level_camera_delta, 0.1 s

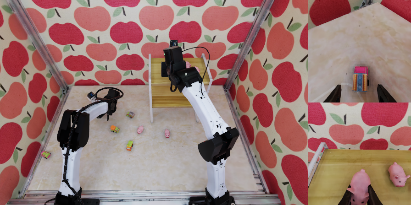R 81 506 634, 0 46 89, 100 -1 0, 23. L -355 837 621, -67 62 41, 55 3 84, 56. Camera 890, 0 78 63, 100 0 0

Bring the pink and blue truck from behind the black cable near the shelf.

R496516526501500501496 L487522512500507499492
